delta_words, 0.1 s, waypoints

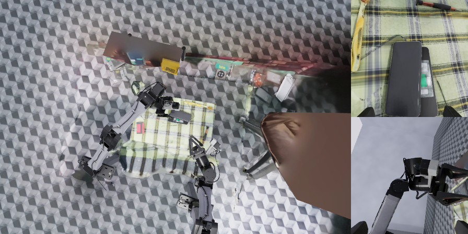R 82 1102 -50, -43 -3 90, 13 99 10, 92. L -21 1254 102, 64 70 -32, -24 -21 -95, 72. Camera 1331, 0 100 5, 100 0 0

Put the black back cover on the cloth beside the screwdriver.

R up 1 tipaway 0 L left 10 down 24 away 3 tipnear 6 open 1
